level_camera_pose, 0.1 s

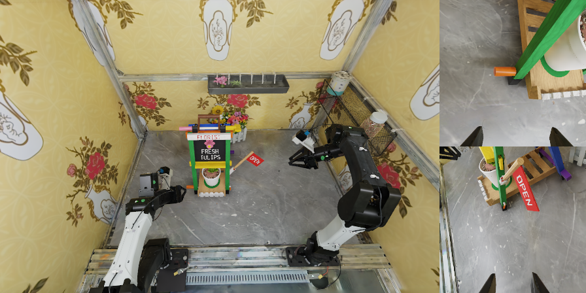R 294 621 448, -78 61 13, 37 29 88, 32. L -193 738 371, 35 74 58, 92 -37 -8, 59. Camera 889, -1 76 65, 100 1 0
R573655362422561513537529588032 L452684343535574558592463492059

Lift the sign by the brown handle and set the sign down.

L452685342535574557592463492060
